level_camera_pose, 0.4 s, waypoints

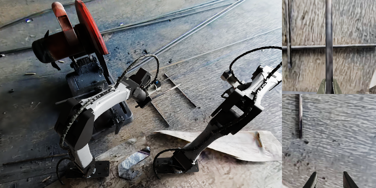R 439 714 429, -26 90 34, 82 2 57, 38. L 32 741 403, 37 91 20, 54 -4 -84, 11. Camera 842, 0 86 52, 100 0 0
R610678357474590534582502557038 L508685351537591520554496416011

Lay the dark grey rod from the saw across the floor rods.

R610678357474590535582502557038 L518685360544585531555502417000
